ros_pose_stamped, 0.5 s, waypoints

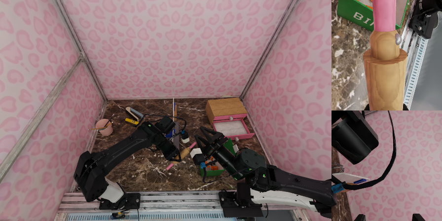R 173 -73 380, 80 59 5, 16 -31 94, 47. L 151 9 191, -25 -58 -78, -80 -33 50, 27. Camera -114 59 873, 64 1 -77, -1 -100 -2
right_pose: {position: {x: 0.1734, y: -0.0729, z: 0.3805}, orientation: {x: 0.413, y: 0.551, z: 0.695, w: 0.209}}
right_gripper: {position: 0.0475}
left_pose: {position: {x: 0.1514, y: 0.0085, z: 0.1910}, orientation: {x: 0.813, y: -0.477, z: 0.041, w: 0.331}}
left_gripper: {position: 0.0272}

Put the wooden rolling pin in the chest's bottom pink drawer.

right_pose: {position: {x: 0.1545, y: -0.0469, z: 0.3183}, orientation: {x: 0.360, y: 0.636, z: 0.615, w: 0.295}}
right_gripper: {position: 0.0479}
left_gripper: {position: 0.0168}
